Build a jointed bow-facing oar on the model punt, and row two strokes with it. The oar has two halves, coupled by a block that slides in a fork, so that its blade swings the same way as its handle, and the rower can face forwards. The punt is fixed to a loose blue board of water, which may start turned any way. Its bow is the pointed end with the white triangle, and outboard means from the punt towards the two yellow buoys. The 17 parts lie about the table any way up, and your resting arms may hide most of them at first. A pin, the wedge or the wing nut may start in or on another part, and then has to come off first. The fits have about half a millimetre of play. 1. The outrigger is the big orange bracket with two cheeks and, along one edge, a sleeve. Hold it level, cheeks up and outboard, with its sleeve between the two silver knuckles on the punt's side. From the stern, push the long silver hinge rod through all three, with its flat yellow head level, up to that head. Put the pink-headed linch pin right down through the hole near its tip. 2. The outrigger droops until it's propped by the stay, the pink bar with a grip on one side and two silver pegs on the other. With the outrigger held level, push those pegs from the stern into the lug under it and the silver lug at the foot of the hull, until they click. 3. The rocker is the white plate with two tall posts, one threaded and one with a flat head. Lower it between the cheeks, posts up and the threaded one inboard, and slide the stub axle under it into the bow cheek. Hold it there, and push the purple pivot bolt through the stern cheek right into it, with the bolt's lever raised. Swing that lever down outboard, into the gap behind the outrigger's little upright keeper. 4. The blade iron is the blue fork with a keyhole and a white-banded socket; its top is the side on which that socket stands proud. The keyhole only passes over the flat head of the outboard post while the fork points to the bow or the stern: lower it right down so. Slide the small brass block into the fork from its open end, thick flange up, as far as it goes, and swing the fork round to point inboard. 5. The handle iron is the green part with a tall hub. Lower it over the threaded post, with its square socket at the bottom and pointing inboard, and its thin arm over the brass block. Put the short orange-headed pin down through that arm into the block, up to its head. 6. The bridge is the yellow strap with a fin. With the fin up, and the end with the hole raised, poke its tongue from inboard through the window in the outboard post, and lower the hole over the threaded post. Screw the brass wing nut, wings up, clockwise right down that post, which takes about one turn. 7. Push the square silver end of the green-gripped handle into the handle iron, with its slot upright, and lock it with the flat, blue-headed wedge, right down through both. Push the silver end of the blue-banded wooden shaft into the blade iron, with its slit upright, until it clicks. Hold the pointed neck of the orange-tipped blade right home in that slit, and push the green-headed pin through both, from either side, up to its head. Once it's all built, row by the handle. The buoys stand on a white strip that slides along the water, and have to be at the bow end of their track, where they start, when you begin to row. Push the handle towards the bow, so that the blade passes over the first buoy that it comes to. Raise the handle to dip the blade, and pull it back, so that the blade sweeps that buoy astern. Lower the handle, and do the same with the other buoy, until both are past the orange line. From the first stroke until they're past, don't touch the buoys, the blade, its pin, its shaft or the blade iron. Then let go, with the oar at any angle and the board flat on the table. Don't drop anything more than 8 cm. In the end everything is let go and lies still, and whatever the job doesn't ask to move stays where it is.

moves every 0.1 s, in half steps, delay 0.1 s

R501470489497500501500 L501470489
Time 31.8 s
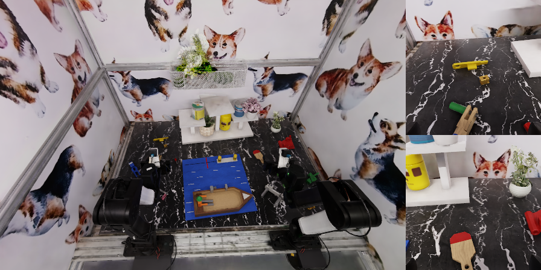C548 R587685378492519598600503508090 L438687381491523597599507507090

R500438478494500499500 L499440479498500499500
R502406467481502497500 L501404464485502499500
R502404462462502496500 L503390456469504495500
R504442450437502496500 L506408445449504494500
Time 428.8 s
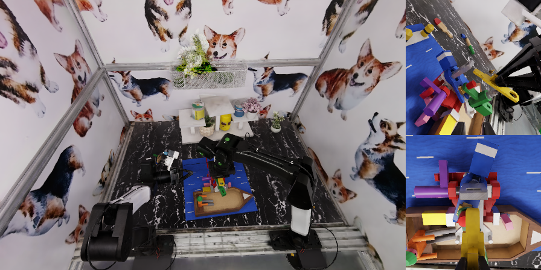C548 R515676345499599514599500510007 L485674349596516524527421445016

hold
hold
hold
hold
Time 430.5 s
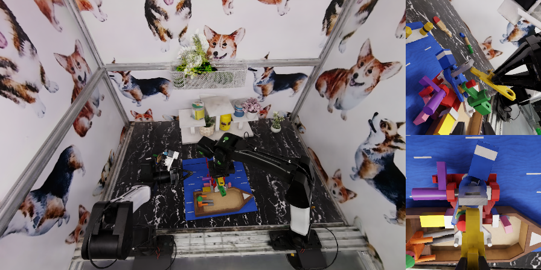C548 R515676346499599513599499511007 L485674348596516524527421445016

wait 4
R501500503500502500493
R500500504
hold
hold
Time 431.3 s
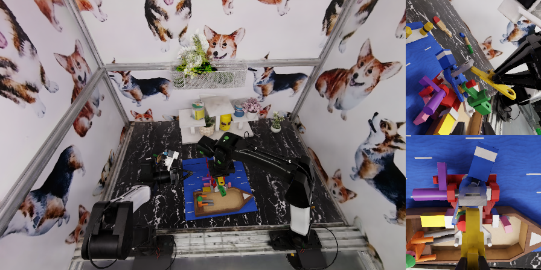C548 R515676346499599513599499511007 L485674348596516524527421445016

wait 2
R498500504502502501493
R499502506
R498504508
R498504512
R497506514
R495506518
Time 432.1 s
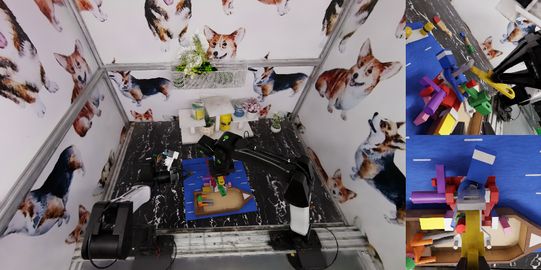C548 R515677347500599512600499510007 L485674349596516524527421446016

R494502515
R495500513
R497500510
R496500507
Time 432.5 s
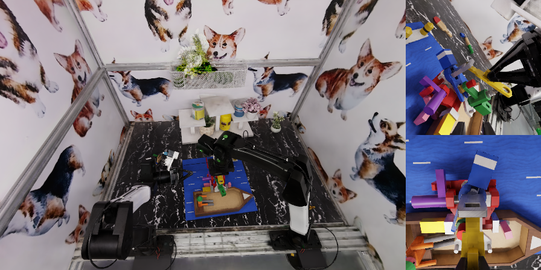C548 R515677348500599512600499510007 L485674349596516524527421446016

R496500507
R496500507
R497500505
R499500506
R500500504
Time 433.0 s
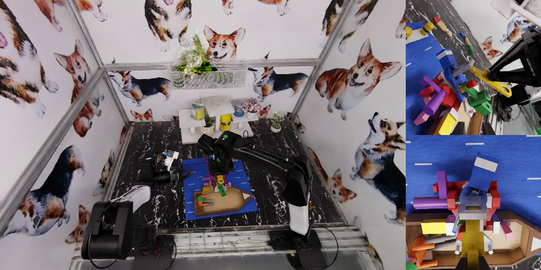C548 R515677349499599512600500510007 L485674349596516524527421446016

hold
hold
hold
hold
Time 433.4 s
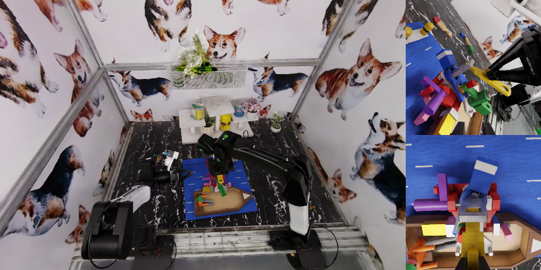C548 R515677349499599513600500510007 L485674349596516524527421446016

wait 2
R500502500504500500493
R500504500509500500493
R499506502512500499493
R502502501512500502493
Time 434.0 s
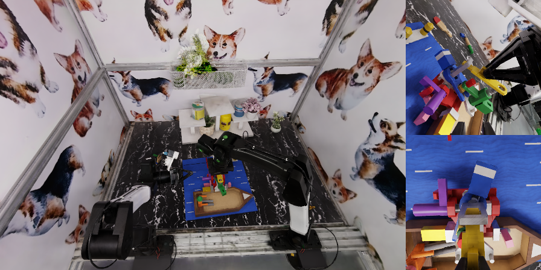C548 R515678351499598517600499510007 L485674349596516524527421445016

R501498494508500502493
R503496490
R503494490
R503494490
